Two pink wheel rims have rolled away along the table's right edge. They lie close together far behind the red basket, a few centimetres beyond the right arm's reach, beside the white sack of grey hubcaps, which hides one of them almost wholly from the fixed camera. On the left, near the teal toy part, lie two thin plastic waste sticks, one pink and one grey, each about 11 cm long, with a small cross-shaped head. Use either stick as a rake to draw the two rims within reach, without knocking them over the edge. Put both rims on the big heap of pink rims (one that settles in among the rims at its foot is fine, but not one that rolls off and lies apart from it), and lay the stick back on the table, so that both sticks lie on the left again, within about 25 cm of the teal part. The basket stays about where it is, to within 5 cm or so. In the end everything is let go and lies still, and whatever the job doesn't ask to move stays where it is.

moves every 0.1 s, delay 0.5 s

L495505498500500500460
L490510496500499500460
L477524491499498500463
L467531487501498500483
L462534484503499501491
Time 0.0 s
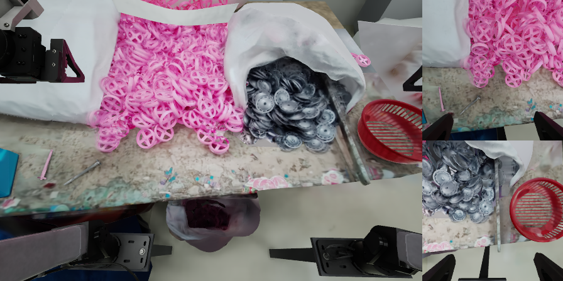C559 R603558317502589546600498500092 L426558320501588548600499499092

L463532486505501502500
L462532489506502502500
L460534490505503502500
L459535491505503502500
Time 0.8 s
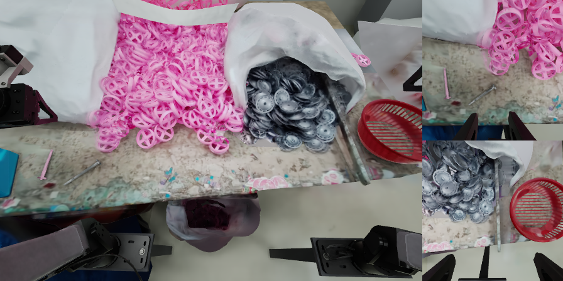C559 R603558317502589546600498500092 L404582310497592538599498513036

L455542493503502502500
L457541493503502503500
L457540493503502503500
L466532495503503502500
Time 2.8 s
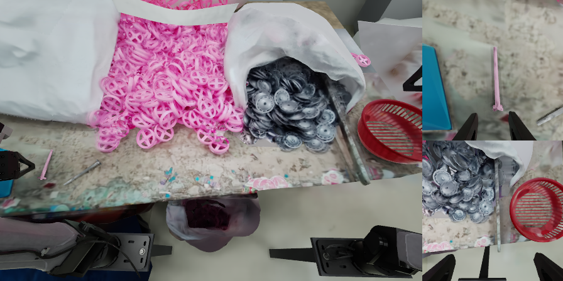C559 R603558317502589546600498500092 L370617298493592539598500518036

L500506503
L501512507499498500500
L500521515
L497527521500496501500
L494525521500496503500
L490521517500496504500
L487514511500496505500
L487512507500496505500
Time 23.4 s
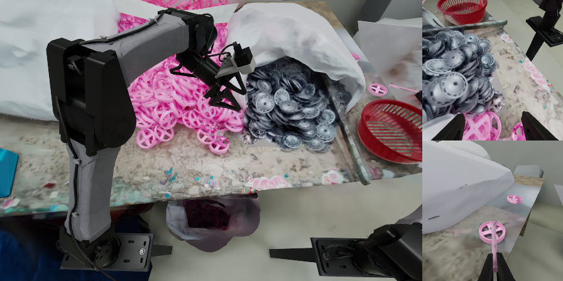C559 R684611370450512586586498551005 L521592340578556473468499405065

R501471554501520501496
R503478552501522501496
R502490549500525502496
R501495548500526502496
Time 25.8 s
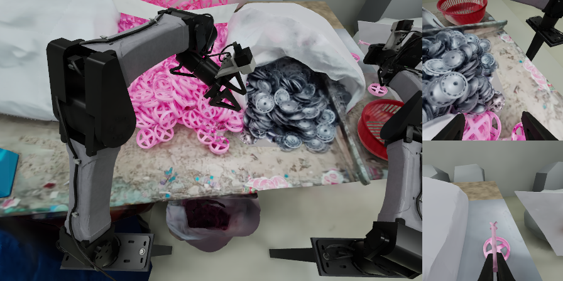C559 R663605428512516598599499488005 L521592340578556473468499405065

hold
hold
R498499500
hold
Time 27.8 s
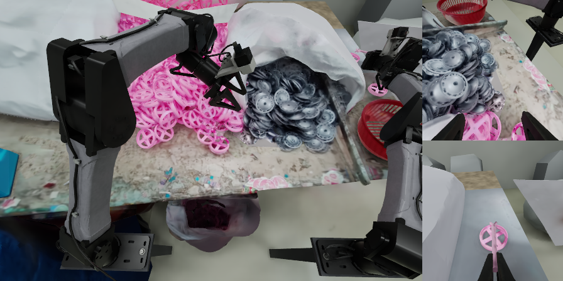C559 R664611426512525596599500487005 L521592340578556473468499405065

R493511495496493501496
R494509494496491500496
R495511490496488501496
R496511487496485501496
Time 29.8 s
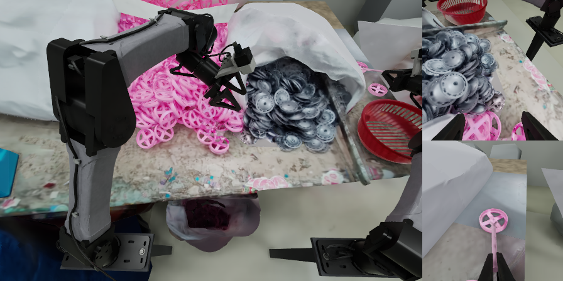C559 R675617402471528592595499530005 L521592340578556473468499405065

R501505472501492504496
R501503475501493504496
R498494486502495505496
R496484495504496505496
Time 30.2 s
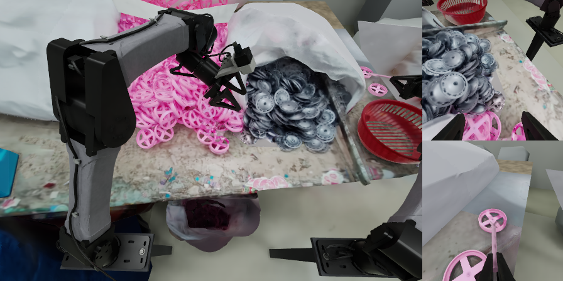C559 R679617394464526590593499537005 L521592340578556473468499405065

R492474501505496506496
R490464504506495506496
R491455505507496504496
R492447505508496502496
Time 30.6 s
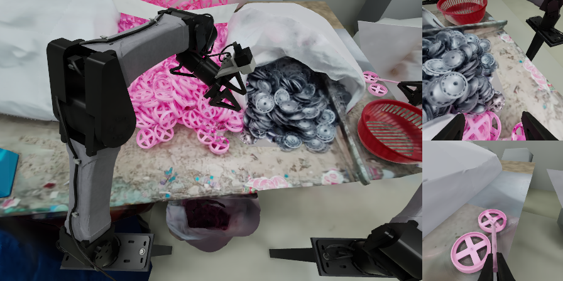C559 R682617387461525589592499540005 L521592340578556473468499405065

R495456503506498500496
R496466502504499498496
R495474502504498498496
R494481501503498499496
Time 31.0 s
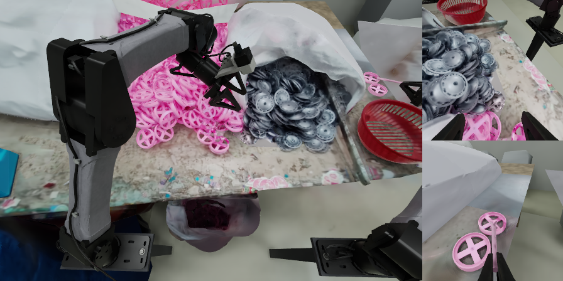C559 R683615388461522589592504539005 L521592340578556473468499405065

R494485501
R494486501
R494486500
R494486500
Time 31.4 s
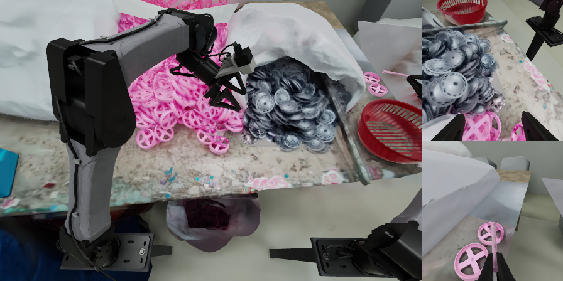C559 R684608388462519590592503539005 L521592340578556473468499405065

R494486500
R495488501
R495493501
R495500501
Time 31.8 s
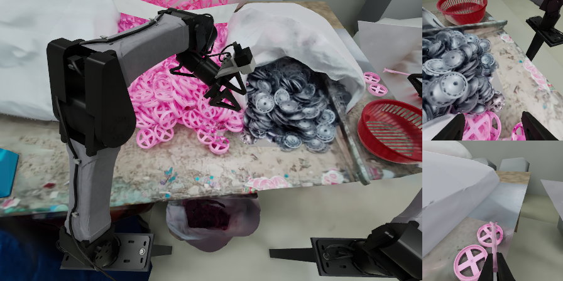C559 R684608388462518591592503538005 L521592340578556473468499405065

R497502500
R498502500
R500502499
R500502499
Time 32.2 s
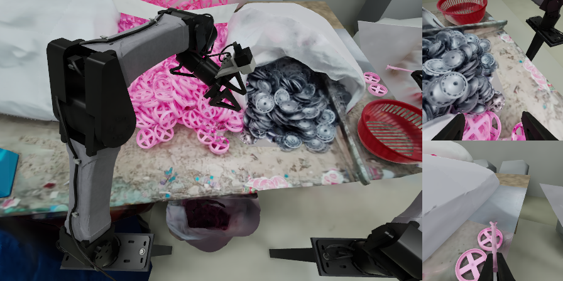C559 R683604388461517591592501539005 L521592340578556473468499405065

hold
hold
R501498500
R501498500
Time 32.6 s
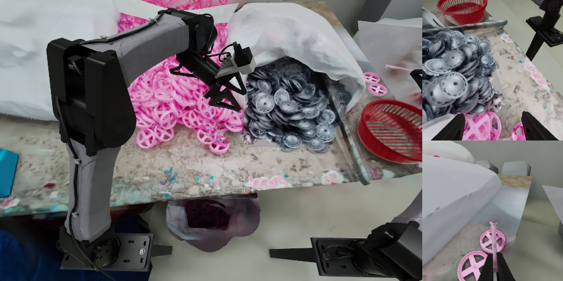C559 R682604389460517590592501540005 L521592340578556473468499405065

R501498500
R501498500
R501498500
hold
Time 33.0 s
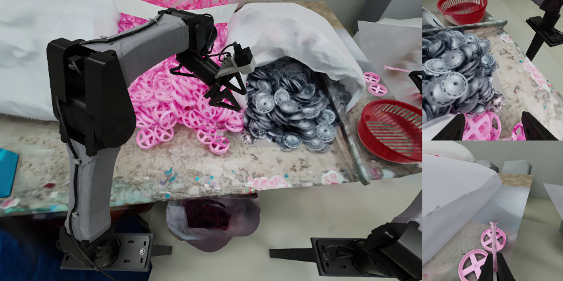C559 R682605389460517590591502540005 L521592340578556473468499405065

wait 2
R500491500501500499496
R500482499502500498496
R493464498503500495496
R487450497503500494496
R475446495502500493496
R466449496501500492496
R456462486498500494496
R452470476496501495496
R451477462495502498496
R454475454495503498496
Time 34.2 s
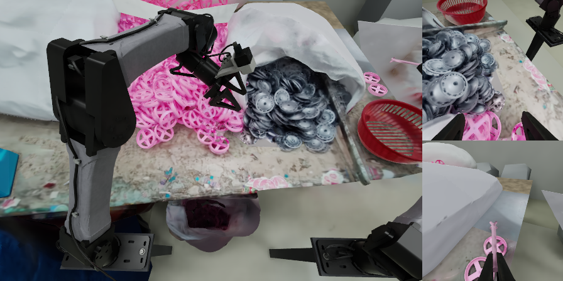C559 R679590387460516590591498541005 L521592340578556473468499405065

R454474451496502498496
R454474451496502499496
R453480452494501501496
R453487453492501503496
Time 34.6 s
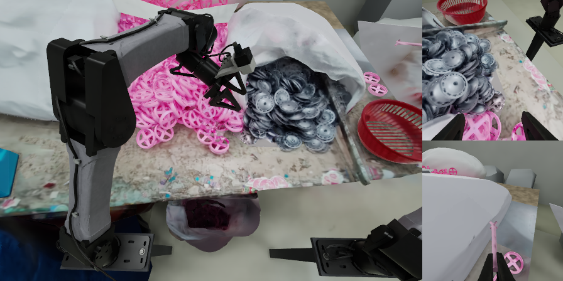C559 R661574379458519589590498543005 L521592340578556473468499405065

R447499458491497504496
R439510462490493504496
R429521468490487504496
R423527471491483503496
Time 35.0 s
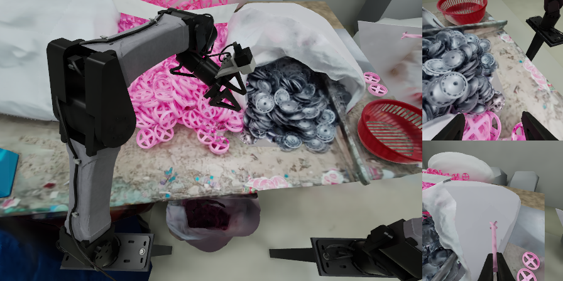C559 R642557359458519589590494543005 L521592340578556473468499405065

R419530472491480503496
R418528471492479503496
R418526471493478503496
R419525471494478503496
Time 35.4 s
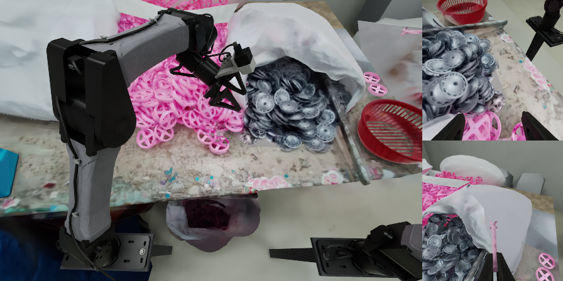C559 R621552347451522585586494551005 L521592340578556473468499405065

R425529477494479502496
R432532483494480502496
R437538492495481501496
R439542499496482501496
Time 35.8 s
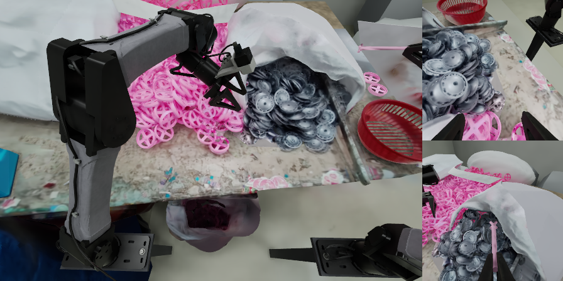C559 R596556339436525573574496567005 L521592340578556473468499405065

R440543503497483500496
R441543507497484499496
R450542514497489499496
R457541517496494499496
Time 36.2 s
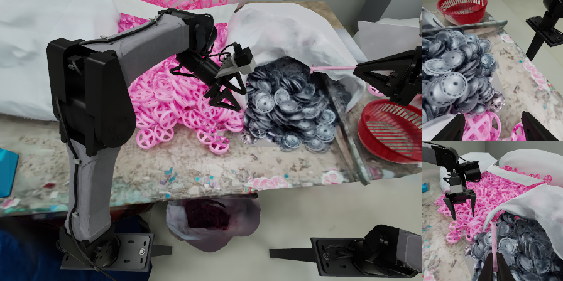C559 R570562330419525553554498584005 L521592340578556473468499405065

R468536520497500499496
R473531522497503498496
R475530523497504498496
R475530523497505498496
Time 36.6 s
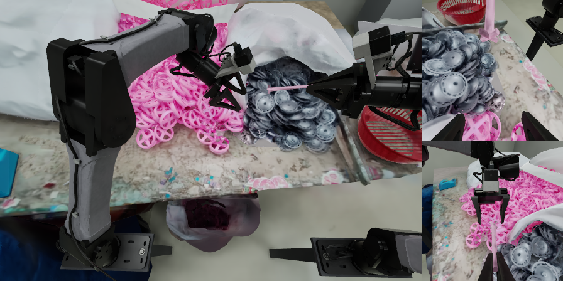C559 R549571328409524532533498594005 L521592340578556473468499405065

R480530520496505498496
R486528518496505498496
R494525515496505498496
R498523512495504498496
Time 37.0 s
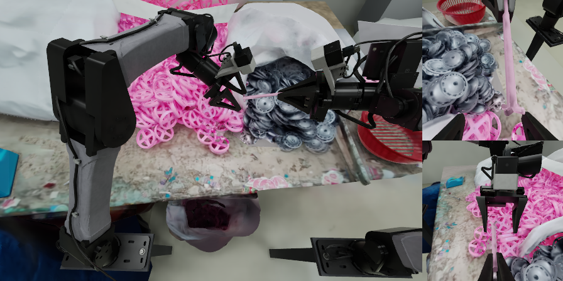C559 R538577330407524529529497596005 L521592340578556473468499405065

R500523510495504498496
R500524508494503497496
R500524508494503497496
R500525508494503497496
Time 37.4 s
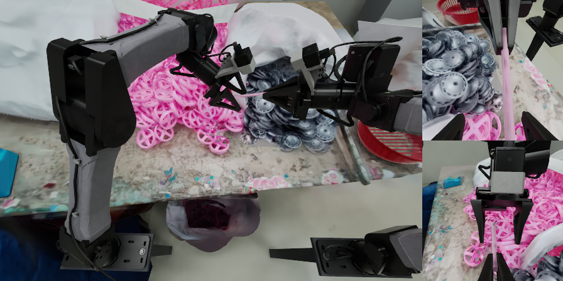C559 R532579333407523530530497595005 L521592340578556473468499405065

R500521506495503497496
R500514503497502498496
R500505501
hold
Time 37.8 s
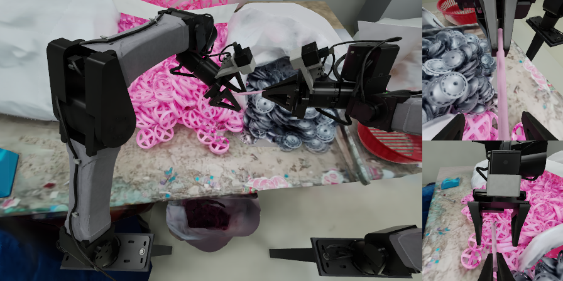C559 R532579334408523530531497595005 L521592340578556473468499405065

hold
hold
hold
L500500500500500500460
